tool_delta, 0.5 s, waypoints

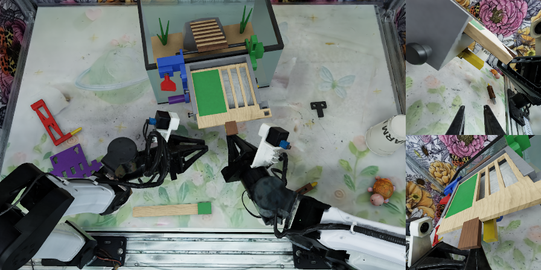R 53 665 235, -42 18 89, 76 60 24, 0. L -16 715 233, 94 10 32, 32 -56 -76, 23. Camera 844, -1 94 34, 100 2 0

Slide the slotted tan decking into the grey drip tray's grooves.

R511491503502503501500 L500500500500500500501
